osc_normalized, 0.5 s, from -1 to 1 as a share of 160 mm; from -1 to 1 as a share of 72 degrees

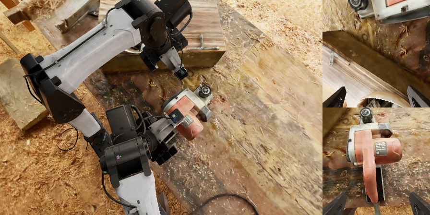R 198 53 208, 57 0 -82, -2 -100 -2, 93. L 369 242 234, 34 2 -94, -94 12 -33, 94. Camera 130 -3 748, 20 22 -95, 78 -63 2

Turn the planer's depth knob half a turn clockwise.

done
